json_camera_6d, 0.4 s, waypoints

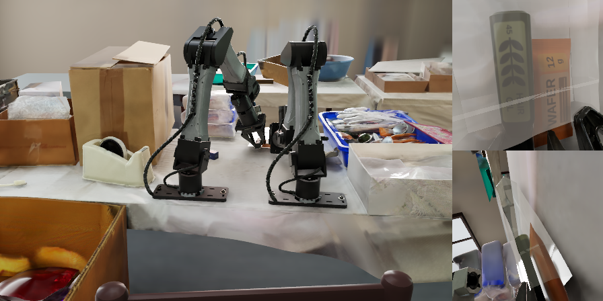R 162 -41 1435, -17 -2 98, -7 100 1, 1. L 113 -30 1437, 38 78 50, 90 -19 -39, 35. Camera 517, 0 -93 -36
{"right": {"position": [0.162, -0.041, 1.435], "rotation": [0.982, 0.067, 0.174, -0.070, 0.998, 0.009], "gripper": 0.001}, "left": {"position": [0.113, -0.030, 1.437], "rotation": [0.207, -0.601, 0.772, 0.903, -0.187, -0.388], "gripper": 0.035}}

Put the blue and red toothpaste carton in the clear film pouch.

{"right": {"position": [0.162, -0.041, 1.435], "rotation": [0.982, 0.062, 0.179, -0.066, 0.998, 0.013], "gripper": 0.000}, "left": {"position": [0.077, -0.041, 1.393], "rotation": [-0.037, -0.603, 0.797, 0.977, -0.188, -0.097], "gripper": 0.042}}
